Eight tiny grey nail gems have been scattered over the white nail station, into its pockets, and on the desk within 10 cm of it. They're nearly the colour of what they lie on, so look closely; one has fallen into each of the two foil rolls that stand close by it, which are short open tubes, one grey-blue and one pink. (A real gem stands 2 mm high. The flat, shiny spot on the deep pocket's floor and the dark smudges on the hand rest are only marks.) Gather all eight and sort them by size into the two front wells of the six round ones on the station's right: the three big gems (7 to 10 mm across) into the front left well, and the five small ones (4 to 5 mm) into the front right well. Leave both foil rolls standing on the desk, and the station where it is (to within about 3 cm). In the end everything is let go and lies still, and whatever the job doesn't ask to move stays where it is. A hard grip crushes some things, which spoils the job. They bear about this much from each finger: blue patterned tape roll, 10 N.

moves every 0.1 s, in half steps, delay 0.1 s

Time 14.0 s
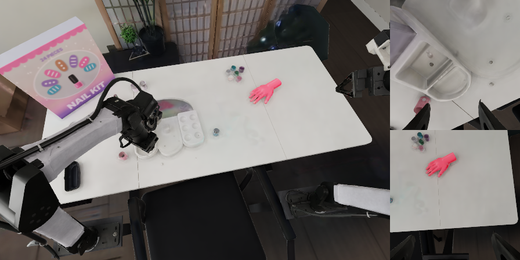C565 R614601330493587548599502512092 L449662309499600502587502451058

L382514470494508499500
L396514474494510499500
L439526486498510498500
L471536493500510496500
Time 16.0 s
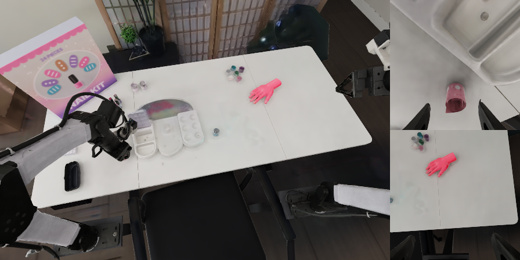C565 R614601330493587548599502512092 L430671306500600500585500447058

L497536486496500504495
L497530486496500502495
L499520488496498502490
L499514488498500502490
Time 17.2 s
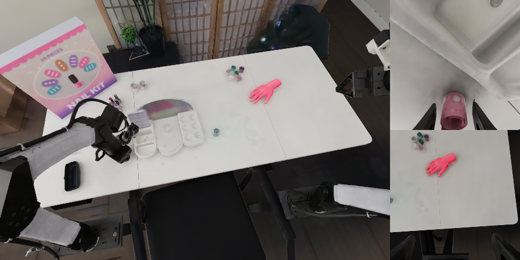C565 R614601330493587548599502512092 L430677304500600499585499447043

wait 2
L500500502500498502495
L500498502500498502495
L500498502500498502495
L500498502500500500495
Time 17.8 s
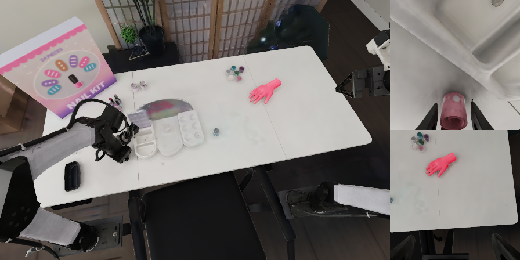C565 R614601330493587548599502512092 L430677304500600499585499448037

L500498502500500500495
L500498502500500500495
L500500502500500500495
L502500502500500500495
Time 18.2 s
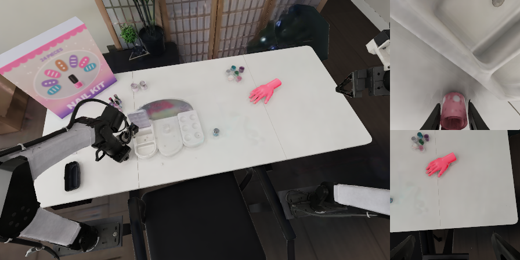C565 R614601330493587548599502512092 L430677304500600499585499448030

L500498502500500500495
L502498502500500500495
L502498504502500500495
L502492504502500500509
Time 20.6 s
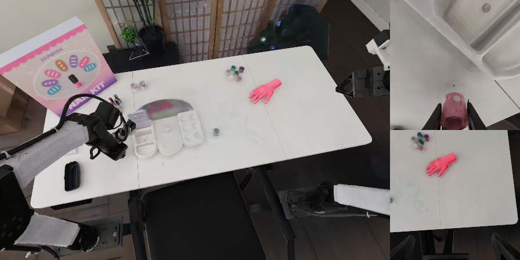C565 R614601330493587548599502512092 L428670304500600501585501447029

L433524451492500501500
L452532459492502501500
L477536472494504499500
L490540483
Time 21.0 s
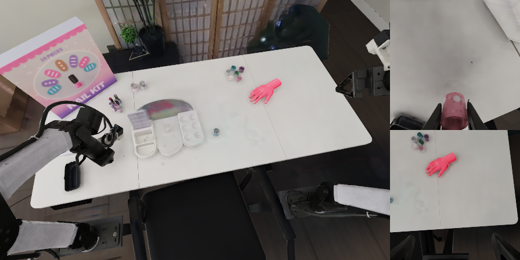C565 R614601330493587548599502512092 L418671298499600500585501448029

L493540487
L494542483494498499500
L494536479492498499500
L494532477490498501500
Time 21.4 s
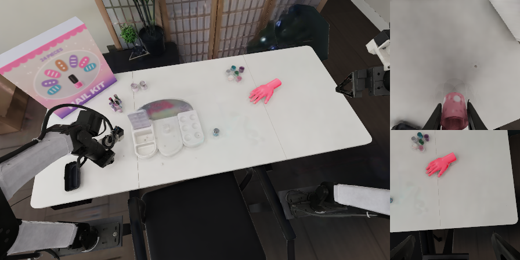C565 R614601330493587548599502512092 L418673299499600503585502447029

L494528479490498501500
L494528481490498499500
L494528481490498499500
L494528481490498499500
L496522483490498499500
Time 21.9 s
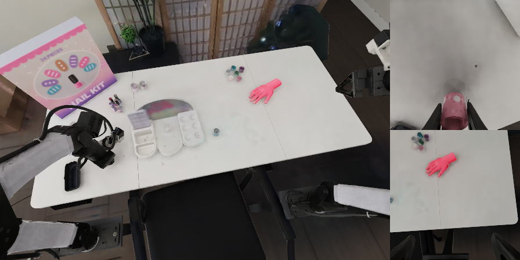C565 R614601330493587548599502512092 L417675298499600501585501447029

L499514490494498499500
L500506496
hold
hold
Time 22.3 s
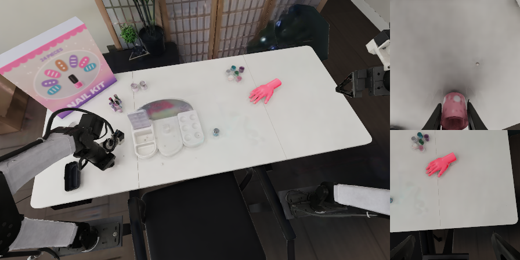C565 R614601330493587548599502512092 L417677297499600499585500447029

hold
L500502500500498500519
L500500500500500500519
L500500500500500500510
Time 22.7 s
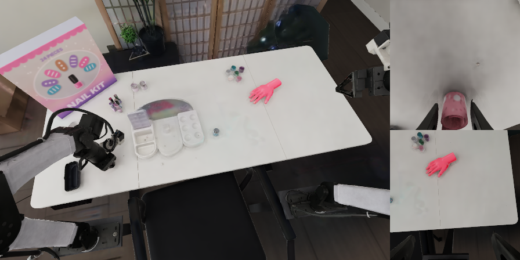C565 R614601330493587548599502512092 L417677297499600499585500447047

hold
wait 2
L515478510500512500500
L530458521500524500500
L550462541502540498495
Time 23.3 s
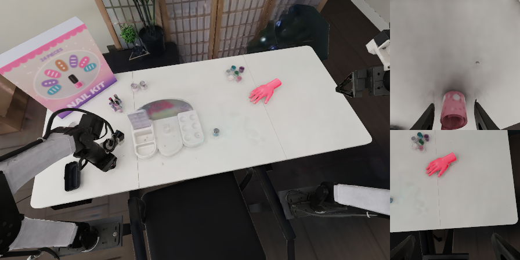C565 R614601330493587548599502512092 L418675296499600496584499445047

L566480561506554499495
L561504548504552498495
L551516537502544498495
L531506527504530498495
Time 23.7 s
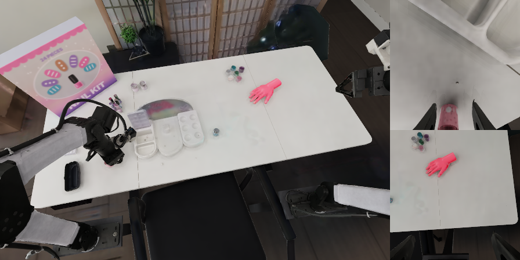C565 R614601330493587548599502512092 L426676302498600496569498427040

L522494524506518499495
L516486522506512499495
L514486521506508499495
L514488520506508499495
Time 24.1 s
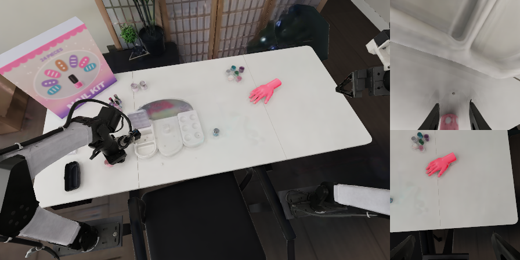C565 R614601330493587548599502512092 L427677303498600496565498424033

L514488518506506499495
L511490513504504498495
L505494509502502498495
L504498502502502498495
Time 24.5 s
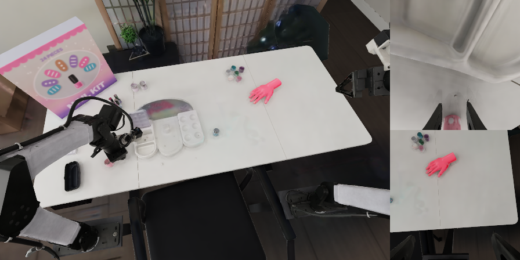C565 R614601330493587548599502512092 L428676305499600499563500422026

L502500500500500500495
L502500500500500500495
L500500500500500500495
L500500500500500500495
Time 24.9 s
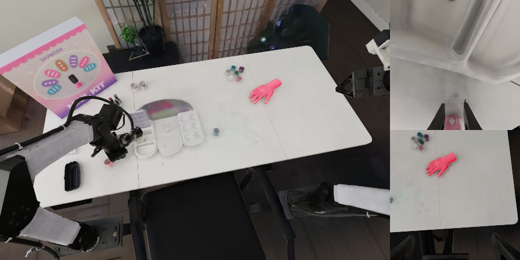C565 R614601330493587548599502512092 L429676305499600499562500422019

hold
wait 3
L504506498
L508512499
L508518499
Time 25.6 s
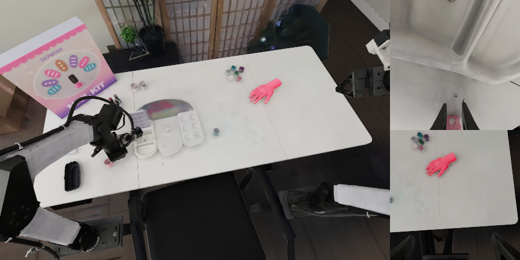C565 R614601330493587548599502512092 L429676306499600500562500421017

L503522494
L497524488494496501500
L492528481492496501500
L492524479492496501500
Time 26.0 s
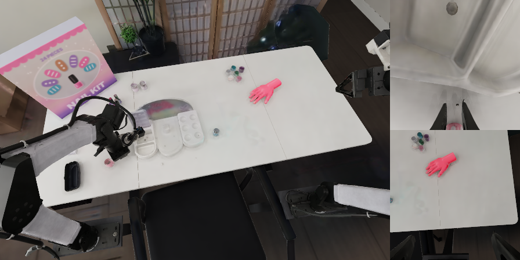C565 R614601330493587548599502512092 L430678307499600500561501421017

L494518479494496501500
L494514481494496501500
L494512483494496501500
L494512483494496501500
L494512483494496501500
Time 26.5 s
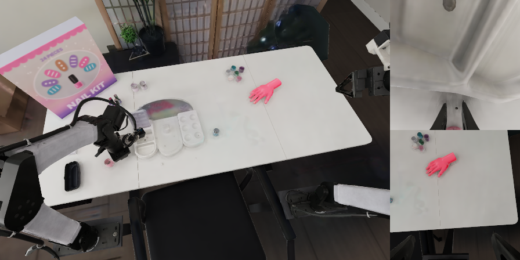C565 R614601330493587548599502512092 L430679306499600499561500421017

L493510485
L493510485
L493510485
L495510485
L495510485
L495510485
L495510485
L493510485
L493510485
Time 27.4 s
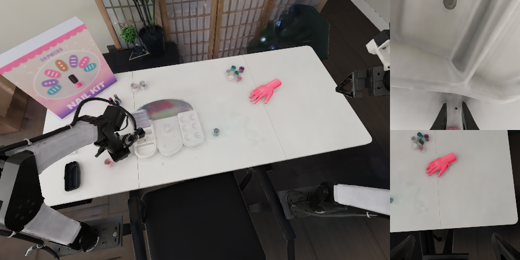C565 R614601330493587548599502512092 L430679306499600499562500421017

L495510485
L495508489
L495506491498500500500
L495506493498500500495
L495506491498500500495
L495506491498500502495
L495506491498500502495
L495506491498500502495
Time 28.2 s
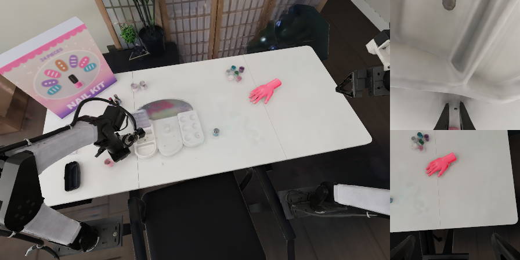C565 R614601330493587548599502512092 L430679306499600499562500421008

L493506491496500502495
L493506491
L495506491
L495506493
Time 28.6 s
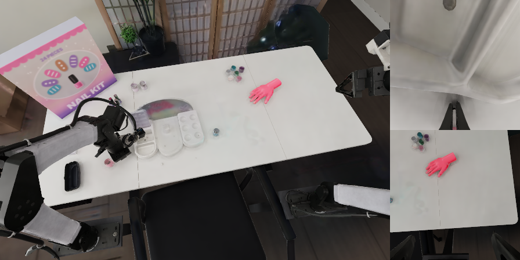C565 R614601330493587548599502512092 L430679306499600499562500421003

L495506493
L498492500498500500508
L501476506500500500500
L502470504
L505464515506500499500
L506466525510500497500
L507466531512500497500
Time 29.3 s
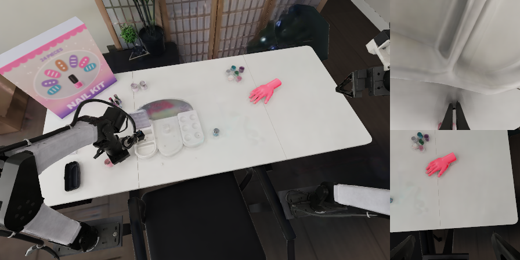C565 R614601330493587548599502512092 L429679302498600493562496422003

L507466533514500497500
L507466533514500497500
L507468531514500497500
L507468531514500497500
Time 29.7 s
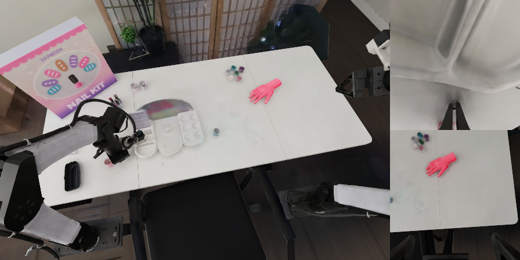C565 R614601330493587548599502512092 L430678303498600494562496422003

L506470525512500497500
L504476519508500499500
L503486510
L502496502
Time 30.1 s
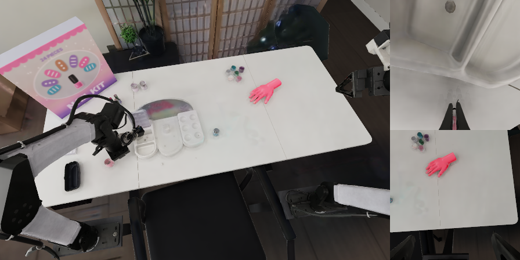C565 R614601330493587548599502512092 L430675307499600499562500421003

hold
hold
L518476504502500498500
L537452508502502498500
L588440525507506495500
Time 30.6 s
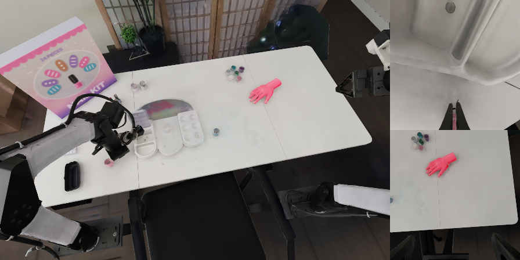C565 R614601330493587548599502512092 L431672306499600497562498421003

L627444537509508491500
L651462537507506491500
L654486531501504492500
L648510527497502494500
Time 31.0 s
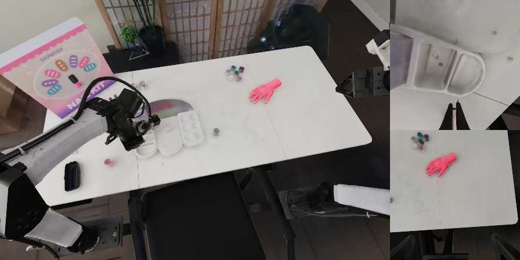C565 R614601330493587548599502512092 L451660313503600506556503417003

L642516524495502493500
L632520523495502493500
L624522522497502494500
L617528520496502496500
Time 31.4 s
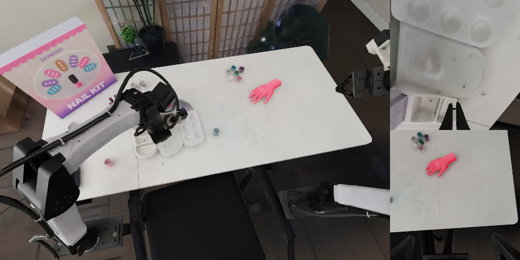C565 R614601330493587548599502512092 L477658319509599509552503415003

L611532517494502495500
L605536517494504497500
L599540514494504497500
L587544513496504498500
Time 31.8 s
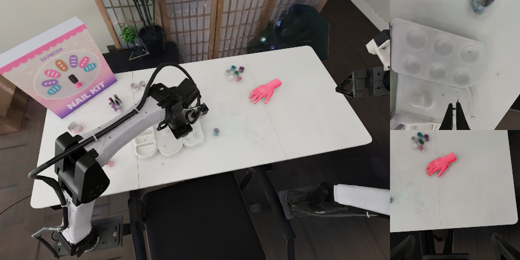C565 R614601330493587548599502512092 L495658324513599510549502413003

L578548508
L558552504494502499500
L546558503494502501500
L528552497494502503500
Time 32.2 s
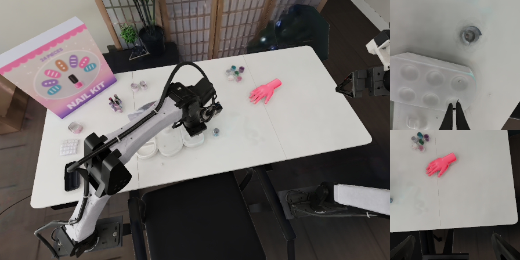C565 R614601330493587548599502512092 L504660326515598511548502412003

L517546494494500503500
L509540491492500503500
L507540491494500503500
L507540493494502503500
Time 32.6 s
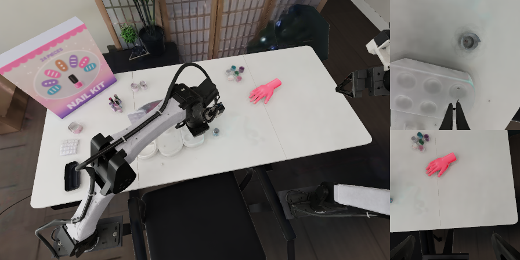C565 R614601330493587548599502512092 L506661326515598510548502413003

L507540491494502503500
L507538493494502503500
L505530492494502503500
L502516496
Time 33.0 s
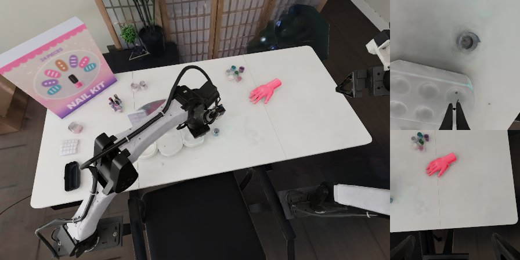C565 R614601330493587548599502512092 L507666325514599508548500412003

hold
L502492502
L500490502
L500492502
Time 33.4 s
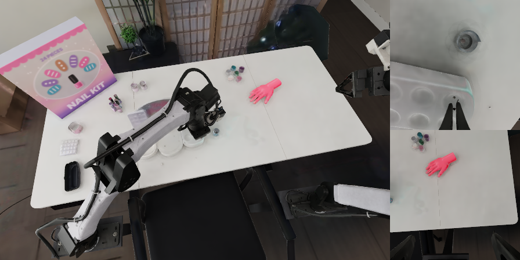C565 R614601330493587548599502512092 L507667325514599507548500412003

L498494500
L500496502
hold
hold
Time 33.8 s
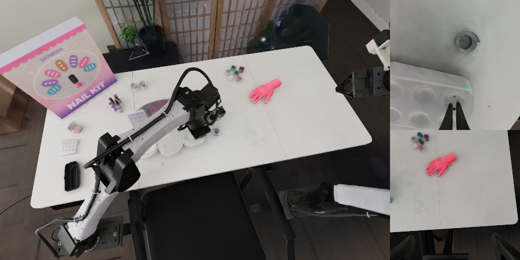C565 R614601330493587548599502512092 L507666325514599507548500412003

L498506500
L496514498
L496518496
L494514495
L498500498502500500514
L498496500502500498512
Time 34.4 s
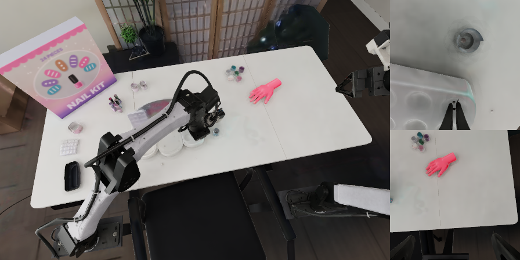C565 R614601330493587548599502512092 L507669325513599507548499412008

L496496498502500500506
L496494498
L496494498
L496494498
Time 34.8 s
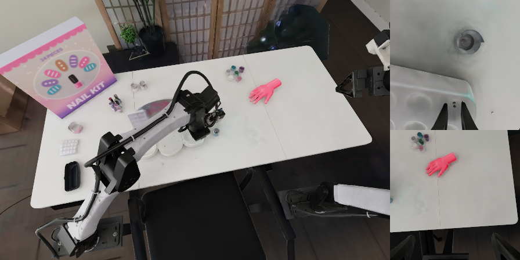C565 R614601330493587548599502512092 L507670325514599507548500412015

L496482498
L498468498
L486430501
L479394506504504498500
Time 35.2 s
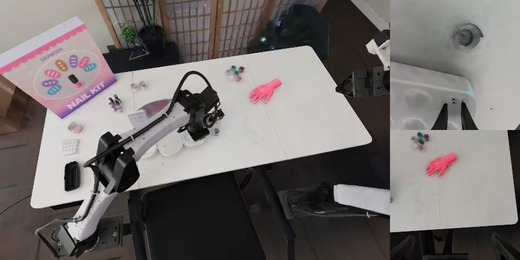C565 R614601330493587548599502512092 L505668323510599504548498412015

L448394513506508499500
L420412518508514499500
L378446514504516504500
L360462510501518508500
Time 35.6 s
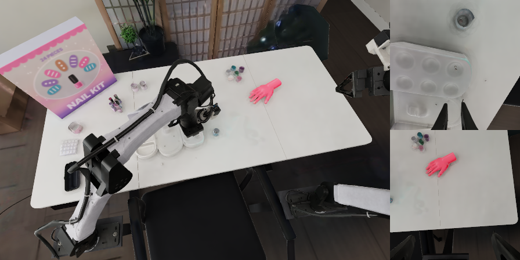C565 R614601330493587548599502512092 L494655322509600503544499410015

L353480507501524510500
L349494505503528510500
L345518505503528512500
L345534505503528512500
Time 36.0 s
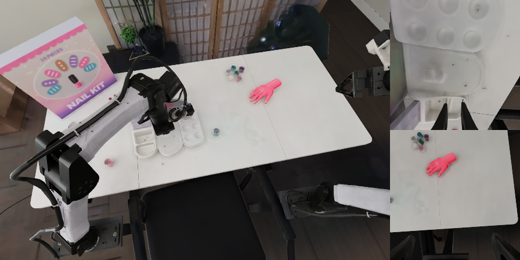C565 R614601330493587548599502512092 L469655321504600500536499407015

L371552503503526512500
L397564502503524512500
L436560502503520508500
L462552500501514506500
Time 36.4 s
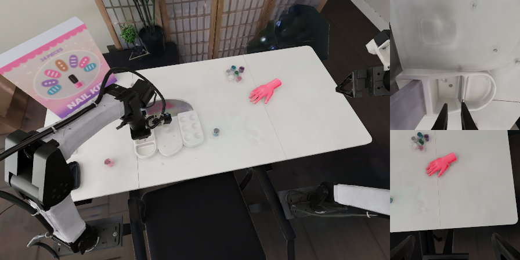C565 R614601330493587548599502512092 L452667321500600500527500404015

L479526506502508502500
L485506507
L489500509
L489498509
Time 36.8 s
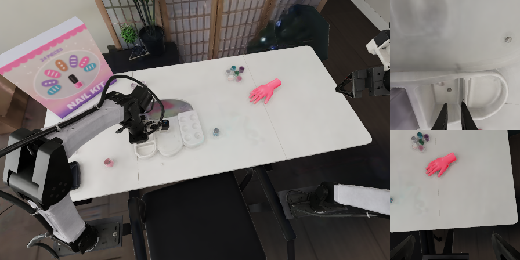C565 R614601330493587548599502512092 L451670320499600500523500403015

L489498509
L489498509
L491498509
L495498506
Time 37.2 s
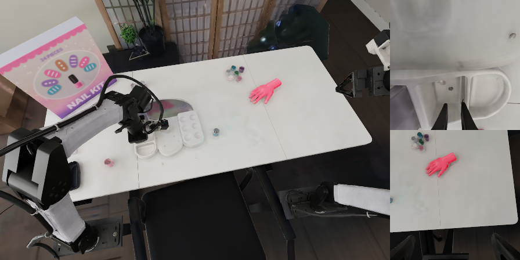C565 R614601330493587548599502512092 L450670321499600500523500403015

L500498504
L500498504
L502498504
L502498504
L502498504
L502498502
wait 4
L503502506
L505504513
L503508510
L501516506
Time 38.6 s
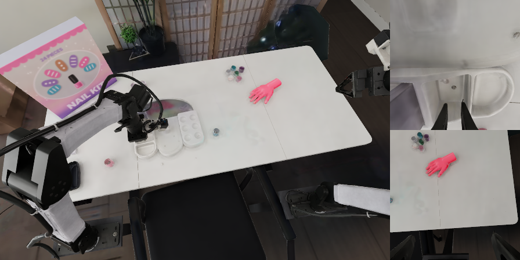C565 R614601330493587548599502512092 L450669322499600502523502403015

L500528498
L498536496
L495544491494500503500
L493552485491500505500
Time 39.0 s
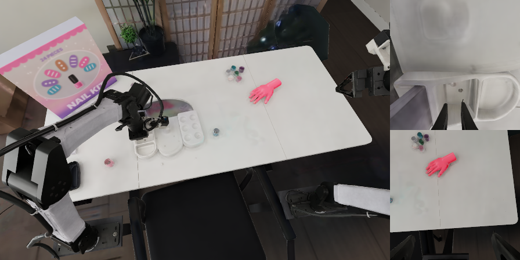C565 R614601330493587548599502512092 L451669325501600507523506403015

L490554479487500507500
L490550475485500507500
L492542477487500505500
L492538477489500505500
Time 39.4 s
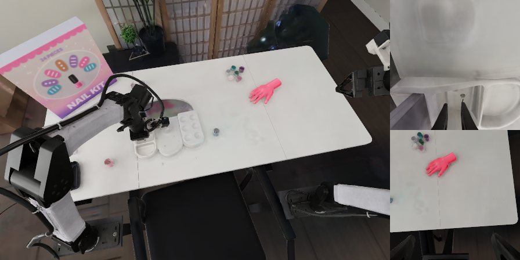C565 R614601330493587548599502512092 L451672325500600506523506403015

L492536477489500505500
L492534477487500505500
L494532479489500505500
L494528481490500503500
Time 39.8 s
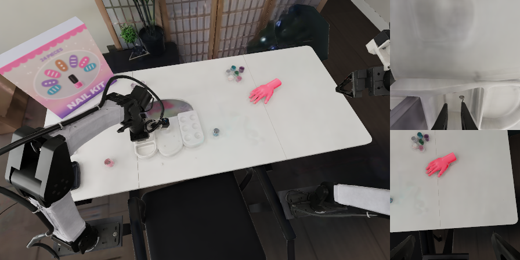C565 R614601330493587548599502512092 L450674324499600504523504403015

L495518487494500503500
L499508494
hold
hold
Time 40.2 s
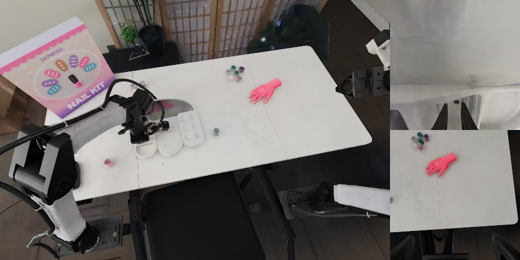C565 R614601330493587548599502512092 L449676322498600501523502403015

L502502498
L504504498
L502512496498500500500
L501520494496500502500
L501516494
L500512496
L502512496
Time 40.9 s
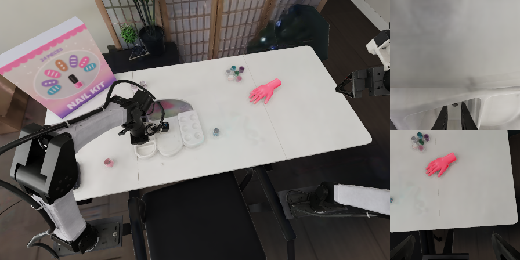C565 R614601330493587548599502512092 L449677322498600501523501403015

L502512496
L502512496
L500512496
L500512496498500500495
L500510496498500500495
L500510498498500500495
L500510498498500500495
L500510500498500502495
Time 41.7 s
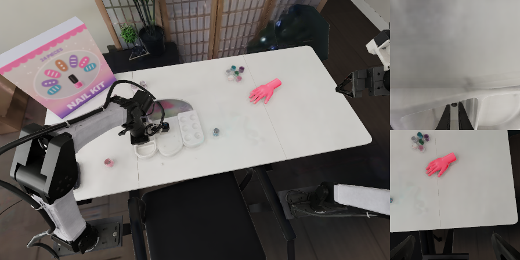C565 R614601330493587548599502512092 L449677322498600500523500403007

L500510500500500502495
L500510500500500502495
L498510500500500502495
L501492506502500500508
L503472512
L503462512
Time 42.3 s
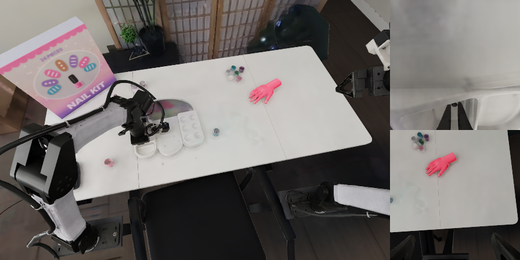C565 R614601330493587548599502512092 L449677322498600499523500403007

L505452515
L505446515508500497500
L507442515510500497500
L506446517511500495500
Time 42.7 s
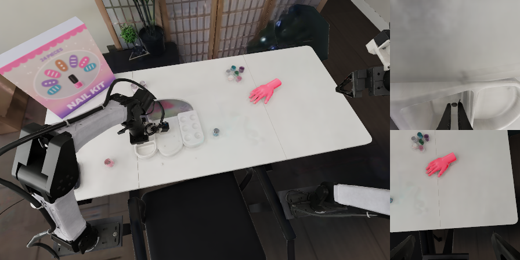C565 R614601330493587548599502512092 L449676320496600496523497403007

L508448521513500495500
L510450521515500493500
L508450521515500495500
L508452519513500495500
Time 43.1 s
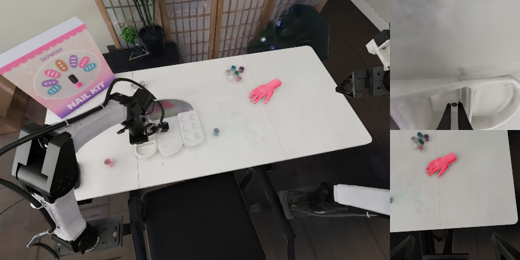C565 R614601330493587548599502512092 L449675320496600496523497403007

L508452519513500495500
L508454519513500495500
L507464515511500495500
L503480506506500497500
